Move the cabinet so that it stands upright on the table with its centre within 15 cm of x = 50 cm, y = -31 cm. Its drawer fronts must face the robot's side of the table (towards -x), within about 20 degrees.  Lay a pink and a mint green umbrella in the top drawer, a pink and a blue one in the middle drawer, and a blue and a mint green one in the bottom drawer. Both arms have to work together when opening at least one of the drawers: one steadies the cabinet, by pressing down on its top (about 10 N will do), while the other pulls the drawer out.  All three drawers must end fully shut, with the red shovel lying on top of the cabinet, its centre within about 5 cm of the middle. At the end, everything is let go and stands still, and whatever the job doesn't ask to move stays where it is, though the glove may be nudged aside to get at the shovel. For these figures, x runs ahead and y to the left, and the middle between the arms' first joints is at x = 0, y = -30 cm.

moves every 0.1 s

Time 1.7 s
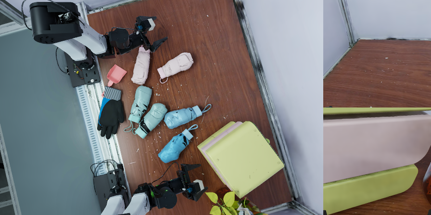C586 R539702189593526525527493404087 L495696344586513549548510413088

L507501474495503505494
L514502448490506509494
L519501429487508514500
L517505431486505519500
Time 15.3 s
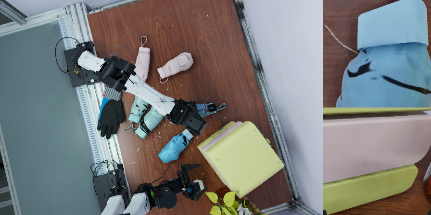C586 R539702189593526525527493404087 L535725256547587514526501404045

L499502500500500500460
L499502501
L499502500
L499502500
L499502501
L494491499
L489479498
L480460496
L472440495
R490480516486498495500 L472429513498499500490
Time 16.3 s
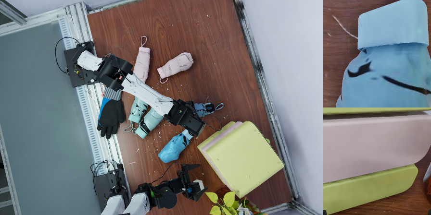C586 R539702189593526525527492404087 L530720256544589515525503403045

R480461533471497491500 L477424532495498498490
R474443547459497488500 L481435558495498499490
R476444543452502489500 L484451580497498500490
R488457535446512495500 L482466588500500501490
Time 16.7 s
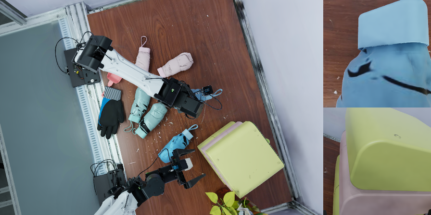C586 R530679210594514530533460415087 L524704275542590513529500404045

R495467530441519498500 L479474583502503500490
R508476529439526500500 L478475574501505496490
R516481528438530500500 L480473571501505492490
R529498528439534501500 L480473570500506491490
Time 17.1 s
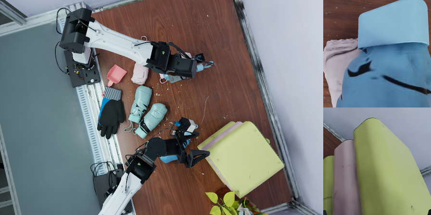C586 R533669229598520505519420443087 L515702303538591515530503405044

R537507528441534501500 L483475572500505490490
R546519524446533503500 L481482572500506493490
R551525521450531504500 L479489570500507496490
R533516507465523503500 L473503563500506495490
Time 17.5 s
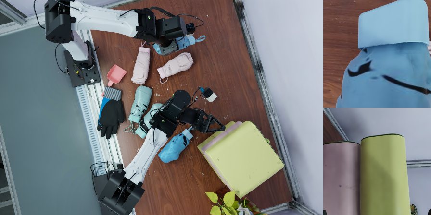C586 R550677244594515469510402483087 L506702330538591515532502405044

R514505493478515502500 L468514557500504493490
R499495484487509501500 L471521541501502491490
R498489490493506499500 L483520529502500488490
R498489493496504499500 L505513516503501486490
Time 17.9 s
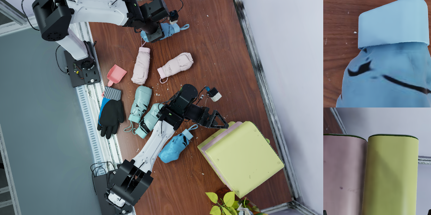C586 R552679242591512461512401496087 L492715345535592515536502407044

R499490494497504499500 L520508507503503486490
R499491495498503499500 L528506506503503487490
R499491495498503499500 L528513506502502489490
R499490495498503499500 L522519504501502492490
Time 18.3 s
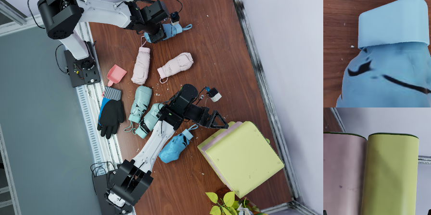C586 R551679242591512460512401496087 L496721347541590516535501406044

R499491495498503499500 L520520503501501493490
R499490495498503499500 L517509502501501493490
R499491495498503499500 L514500501501501493490
R499491495498503499500 L506499499500501496490
